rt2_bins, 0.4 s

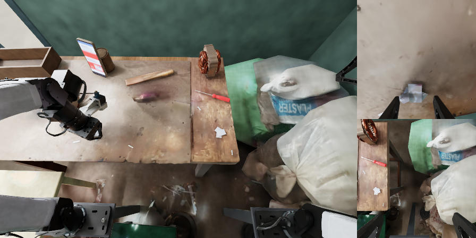R 276 -353 303, 47 0 -88, -1 -100 -1, 95. L 257 317 24, -1 -2 -100, -36 -93 2, 47. Camera 53 6 543, 46 2 -89, 2 -100 -1

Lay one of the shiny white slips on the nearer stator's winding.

0 128 128 128 128 128 128 0 128 128 128 128 128 128 131
